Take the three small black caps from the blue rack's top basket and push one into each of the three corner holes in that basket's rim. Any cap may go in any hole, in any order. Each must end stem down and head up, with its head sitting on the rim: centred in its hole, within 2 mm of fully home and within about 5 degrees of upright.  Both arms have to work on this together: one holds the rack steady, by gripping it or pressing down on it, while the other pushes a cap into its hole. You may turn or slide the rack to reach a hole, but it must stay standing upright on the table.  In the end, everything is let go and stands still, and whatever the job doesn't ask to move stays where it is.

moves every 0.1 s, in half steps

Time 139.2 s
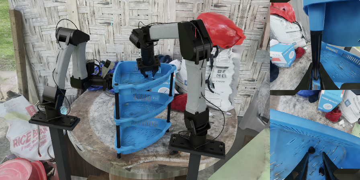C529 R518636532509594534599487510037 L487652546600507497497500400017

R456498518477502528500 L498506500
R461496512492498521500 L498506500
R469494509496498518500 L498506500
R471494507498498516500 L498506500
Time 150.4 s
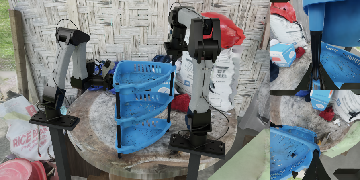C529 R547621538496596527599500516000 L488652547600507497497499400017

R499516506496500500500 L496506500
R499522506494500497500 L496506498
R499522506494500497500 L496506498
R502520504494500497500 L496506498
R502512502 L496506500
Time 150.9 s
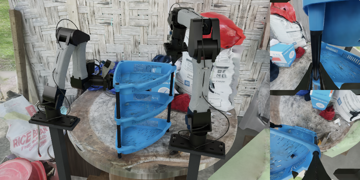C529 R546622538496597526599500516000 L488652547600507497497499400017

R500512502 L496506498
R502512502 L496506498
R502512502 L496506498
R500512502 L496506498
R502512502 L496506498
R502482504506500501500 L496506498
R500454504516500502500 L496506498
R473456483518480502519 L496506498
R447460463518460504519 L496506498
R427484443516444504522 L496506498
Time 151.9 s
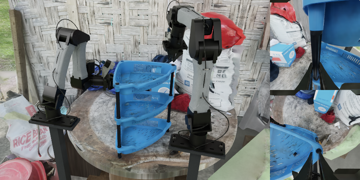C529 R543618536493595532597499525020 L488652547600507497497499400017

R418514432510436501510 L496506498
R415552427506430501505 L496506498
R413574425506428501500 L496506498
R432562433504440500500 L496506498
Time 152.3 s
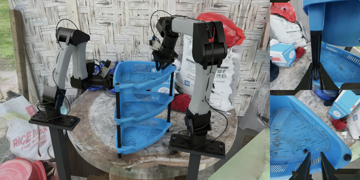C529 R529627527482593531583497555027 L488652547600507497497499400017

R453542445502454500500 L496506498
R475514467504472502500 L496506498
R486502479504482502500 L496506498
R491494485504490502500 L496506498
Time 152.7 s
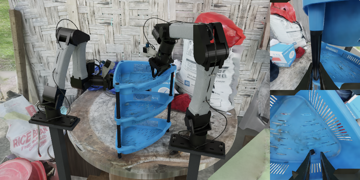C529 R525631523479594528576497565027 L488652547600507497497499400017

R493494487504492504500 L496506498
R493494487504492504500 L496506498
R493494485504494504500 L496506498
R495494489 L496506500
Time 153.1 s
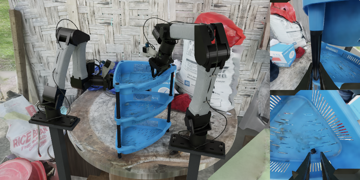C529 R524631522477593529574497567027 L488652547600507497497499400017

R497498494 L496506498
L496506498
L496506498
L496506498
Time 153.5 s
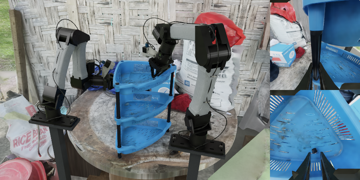C529 R524631521477593529574497568027 L488652547600507497497499400017

L496506498
L496506498
R498512500496492496500 L496506498
R496524500495484491500 L496506498
R496532500491486491500 L496506498
R498540500489490491500 L496506498
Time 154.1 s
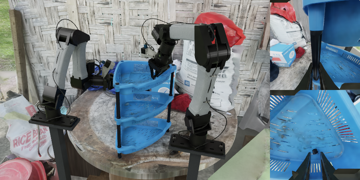C529 R523632521477593528570496572027 L488652547600507497497499400017

R500534500489494493500 L496506498
R502526498490498495500 L496506498
R502520500492498495500 L496506500
R502518500492500495500 L496506498
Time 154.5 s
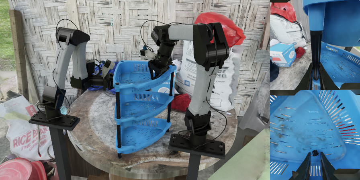C529 R523634521477594526568496573027 L488652547600507497497499400017

R502518500492500495500 L496506498
R502518500492500497500 L496506498
R500512500 L496506498
R500504500 L496506498
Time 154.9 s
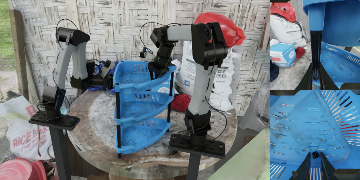C529 R523636521479595523568497573027 L488652547600507497497499400017

L496506498
L496506500
R500500500500500500484 L496506498
R502498502500500500484 L496506498
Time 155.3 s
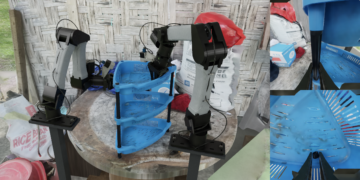C529 R523636521478595523568498573018 L488652547600507497497499400017

R502472502510502503491 L496506500
R502448504520502506494 L496506500
R497452510514478479494 L496506498
R490458517507454450494 L496506498
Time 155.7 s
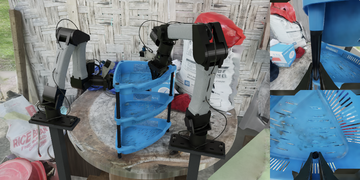C529 R523633519482596521563495577017 L488652547600507497497499400017

R483474534503436428504 L496506500
R488494543502428418500 L496506500
R498496544504426414500 L496506500
R502488544506424414500 L496506500
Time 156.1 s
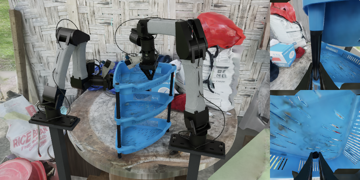C529 R519634521516598511525485596017 L488652547600507497497499400017

R502490544507440432500 L496506500
R502494542507456450500 L496506500
R507500535507476469500 L496506498
R506504525506486480500 L496506500
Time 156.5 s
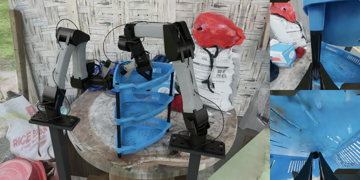C529 R519636524537592515499485599017 L488652547600507497497499400017

R504498518505494488500 L496506500
R501494514505496494500 L496506500
R501494514506498497500 L496506500
R501494512506498497500 L496506500
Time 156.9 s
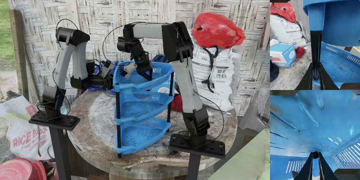C529 R519637525539591515497485599017 L488652547600507497497499400017

R501494512506498497500 L496506500
R501494512506498497500 L496506498
R499494510 L496506498
R497494508 L496506500
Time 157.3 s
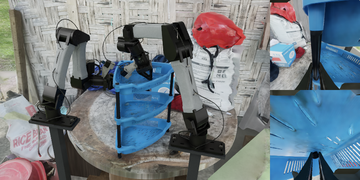C529 R519636526540590517496484599017 L488652547600507497497499400017

R498496504 L496506500
L496506500
L496506500
L496506500
L496506498
L496506500
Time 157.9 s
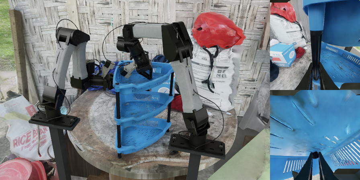C529 R519636526541590518495483598017 L488652547600507497497499400017

R500490500502500504521 L496506500
R500480500505500507521 L496506500
R498480500499498530513 L496506500
R496480500495496554500 L496506498
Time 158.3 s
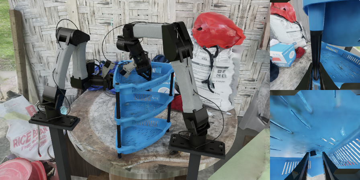C529 R517636528534592520495481598036 L488652547600507497497499400017

R499478488484492579500 L496506498
R502478476477488594500 L496506500
R489488469472482604500 L496506500
R477494464469476610500 L496506500
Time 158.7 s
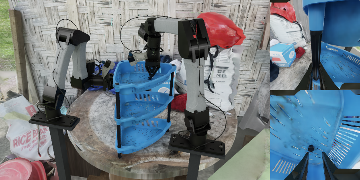C529 R521633530491599515503485599036 L488652547600507497497499400017

R470508461469478587500 L496506498
R465514463472480564500 L496506500
R467504469482484540500 L496506500
R474502475487490527500 L496506500
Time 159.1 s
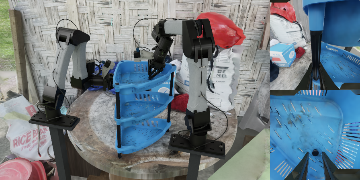C529 R518634527464593503498496600036 L488652547600507497497499400017

R486506481491496515500 L496506500
R493508485491500511500 L496506500
R497510486491500509500 L496506500
R497510486491500507500 L496506500
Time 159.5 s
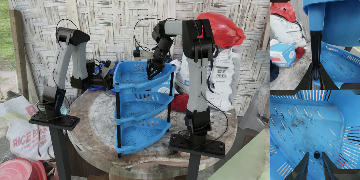C529 R517634526460592501497498600036 L488652547600507497497499400017

R499508490493500505500 L496506498
R499504494 L496506500
R500502496 L496506500
L496506498
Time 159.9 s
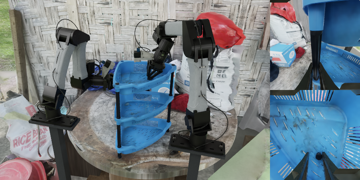C529 R516635525458591499497500600036 L488652547600507497497499400017

L496506500
L496506500
R505502509500502500500 L496506500
R508504517500504500500 L496506500
R507504515 L496506500
R501500512 L496506500
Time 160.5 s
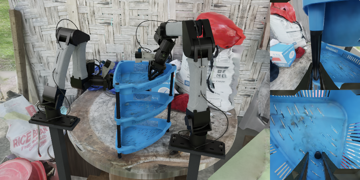C529 R518636526458591498499501600036 L488652547600507497497499400017

R497494508 L496506500
R497494508 L496506500
R497494510 L496506498
R497494508 L496506500
R497494508 L496506500
R497492508 L496506498
R497494508 L496506500
R497494506 L496506500
R498494504 L496506498
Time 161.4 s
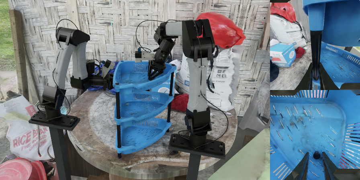C529 R517636527458591499499501600036 L488652547600507497497499400017

R498496502 L496506498
L496506500
L496506498
L496506500
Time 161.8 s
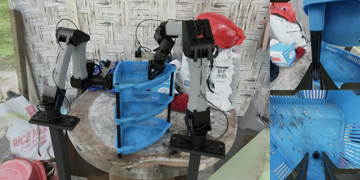C529 R517635527458591499499500600036 L488652547600507497497499400017

R500498500500500500473 L496506500
R500498500500500500473 L496506500
R500466500512500503486 L496506500
R500436500522500506494 L496506500
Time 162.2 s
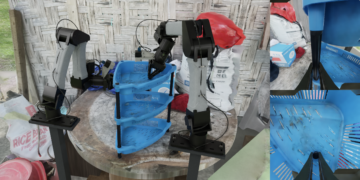C529 R517635527458591500499499600016 L488652547600507497497499400017

R470424519520526506494 L496506500
R440420536515554508494 L496506498
R419432544503576506490 L496506498
R420450540489590505490 L496506500
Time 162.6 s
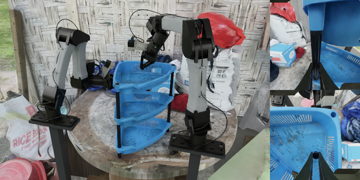C529 R506623533455588517518490598016 L488652547600507497497499400017

R425458551487598505490 L496506500
R426474557483602504490 L496506500
R434482556484604502490 L496506500
R443482551486604503490 L496506500
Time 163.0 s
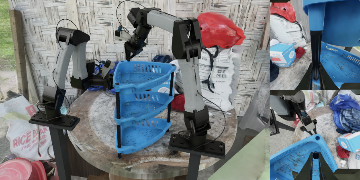C529 R491617542463588530558497582016 L488652547600507497497499400017

R462488543490584501490 L496506500
R474494538494562499490 L496506500
R493506529496540496490 L496506498
R500514522498524496490 L496506500
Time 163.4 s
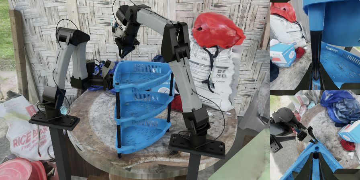C529 R485616547471589534578501563016 L488652547600507497497499400017

R505512511501514494490 L496506500
R506506505500510496490 L496506500
R506502505502508496490 L496506500
R504502502502506496490 L496506500
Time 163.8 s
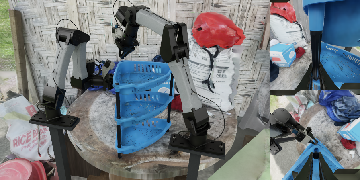C529 R485617548472590535579501561016 L488652547600507497497499400017

R504502502502504496490 L496506500
R504502502502504496490 L496506498
R502502500 L496506500
R502502500 L496506500
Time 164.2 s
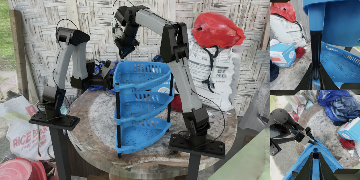C529 R485617548474590536580499560016 L488652547600507497497499400017

L496506500
L496506498
L496506500
L496506498
L496506500
L496506500
L496506500
L496506498
L496506498
L496506500
R500504498 L496506500
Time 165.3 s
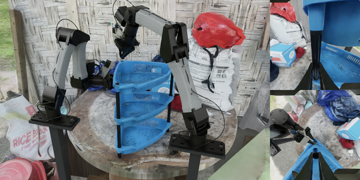C529 R485617548475590536581499559016 L488652547600507497497499400017

L496506498
L496506500
L496506500
L496506500
R498506502498500500490 L496506498
R496512504496500498490 L496506498
R496516504 L496506500
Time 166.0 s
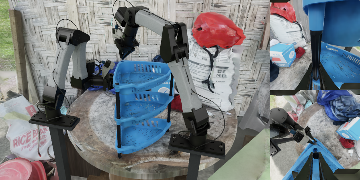C529 R486618548475590535581499559016 L488652547600507497497499400017

R493520505 L496506500
R495516506496500498490 L496506498
R496518504 L496506500
R496522504 L496506500
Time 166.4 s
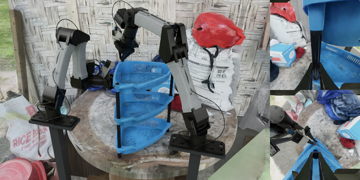C529 R485620548476591535581499559016 L488652547600507497497499400017

R496522504494500495490 L496506500
R498520502494500495490 L496506500
R498516502 L496506498
R500512502 L496506500
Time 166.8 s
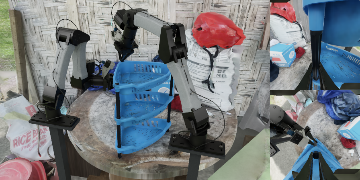C529 R485621548476591534580499559016 L488652547600507497497499400017

R500512502 L496506500
R500512502 L496506500
R500512502 L496506500
R500512502 L496506500
R500506500 L496506500
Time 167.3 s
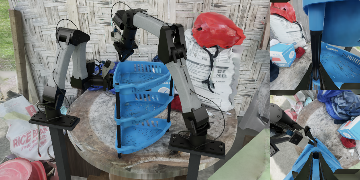C529 R485622548477592533580499559016 L488652547600507497497499400017

R500506500 L496506500
R500506500 L496506500
R500506500 L496506500
R500506500 L496506500
R500506500 L496506500
R500506500 L496506500
R500506500 L496506500
R502506500 L496506500
R502504500 L496506500
R500504500 L496506500
R500504500 L496506500
R504456496509500507514 L496506500
R509406491519500516510 L496506500
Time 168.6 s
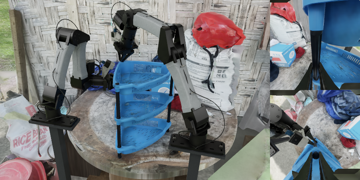C529 R485622548477592533581499559022 L488652547600507497497499400017

R511402489519500516507 L496506500
R511398489521500516500 L496506500
R509404489519500516500 L496506500
R509414491517500514500 L496506500
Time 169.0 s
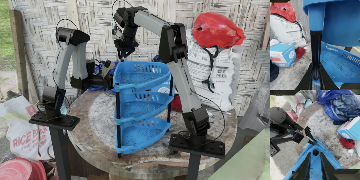C529 R485619548476591535581499559026 L488652547600507497497499400017

R507422491515500513500 L496506500
R507424493515500513500 L496506500
R507424493515500513500 L496506500
R507424493515500513500 L496506500
R502458498509500507473 L496506500
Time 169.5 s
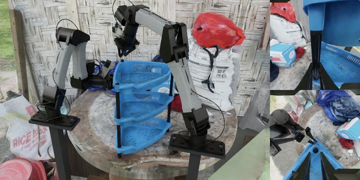C529 R486615547474589537581499559017 L488652547600507497497499400017

R495504506500500500473 L496506500
R493540511494500495492 L496506500
R491558513491500493500 L496506500
R491562513489500493500 L496506500
